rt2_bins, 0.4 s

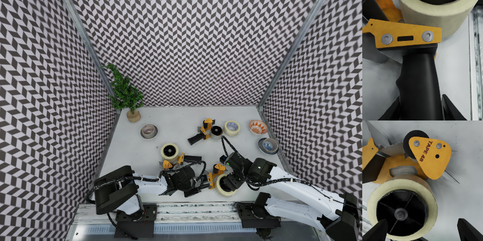R 135 -181 102, 22 11 -97, 63 -78 6, 86. L 114 -11 29, 10 -67 -73, -99 -14 0, 47. Camera -115 77 881, 63 0 -78, -1 -100 -1

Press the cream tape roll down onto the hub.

0 123 135 109 118 145 127 8 128 128 128 128 128 128 156
